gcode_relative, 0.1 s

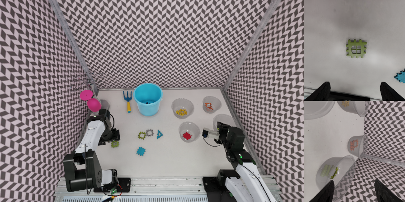R 276 -319 157, 87 -8 -48, 48 -3 87, 64. L 219 332 98, -1 0 -100, 26 -97 0, 79. Camera -103 74 892, 63 1 -78, 0 -100 -1

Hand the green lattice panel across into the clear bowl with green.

T1 G91 G1 X0.0 Y0.0 Z0.0 A0.0 B0.0 C0.0 S63.7
T2 G91 G1 X12.1 Y1.9 Z-13.2 A0.3 B-1.9 C0.0 S79.8
